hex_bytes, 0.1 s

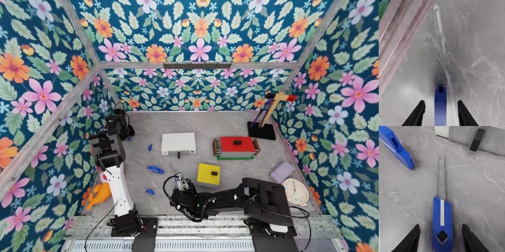R -47 774 223, -37 64 68, 87 -1 49, 53. L -416 782 536, -15 97 20, 81 1 58, 43. Camera 804, 0 77 63, 100 0 0

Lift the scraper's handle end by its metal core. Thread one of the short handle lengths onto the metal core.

8008038308008008006E38008008008008008008C1
